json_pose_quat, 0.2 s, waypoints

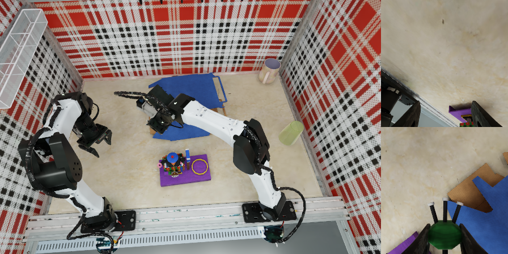R 340 121 158, 28 45 -85, 85 -53 0, 37. L 259 335 122, -23 -12 -96, 84 -52 -14, 65. Camera -111 3 874, 51 -3 -86, -6 -100 0
{"right": {"position": [0.340, 0.121, 0.158], "rotation": [0.135, -0.841, -0.465, -0.240], "gripper": 0.037}, "left": {"position": [0.259, 0.335, 0.122], "rotation": [0.003, -0.862, -0.490, 0.133], "gripper": 0.065}}

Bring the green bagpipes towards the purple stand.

{"right": {"position": [0.335, 0.151, 0.141], "rotation": [0.130, -0.843, -0.458, -0.250], "gripper": 0.024}, "left": {"position": [0.285, 0.338, 0.115], "rotation": [-0.062, -0.849, -0.506, 0.138], "gripper": 0.066}}
